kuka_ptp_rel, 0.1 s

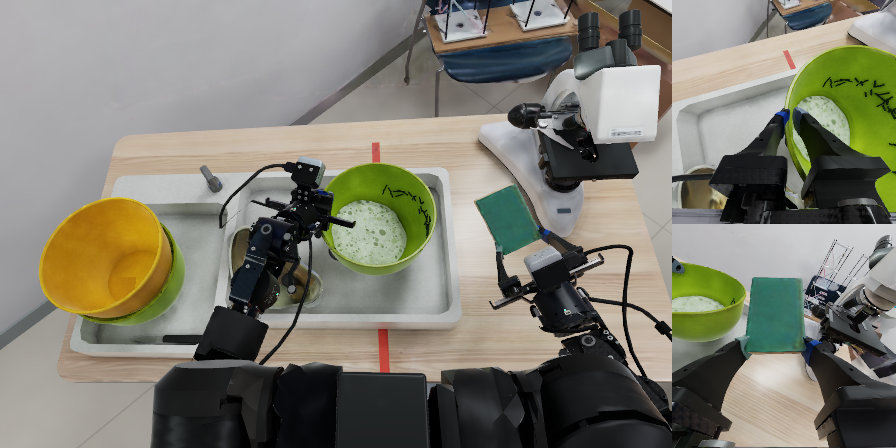R joints -36 52 -6 105 25 -9 26, 279 -210 204, 94 28 -21, 34 -89 30, 55. L joints -19 -22 22 88 -30 1 42, 392 101 152, 70 -32 -63, -35 -93 8, 5. Camera -4 10 864, 43 9 -90, 2 -100 -9

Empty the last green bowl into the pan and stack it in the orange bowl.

R: GRIP(13.4)
L: PTP_REL {A1 -0.05, A2 -0.08, A3 0.06, A4 0.04, A5 0.04, A6 0.04, A7 -0.09}
L: GRIP(0.0)
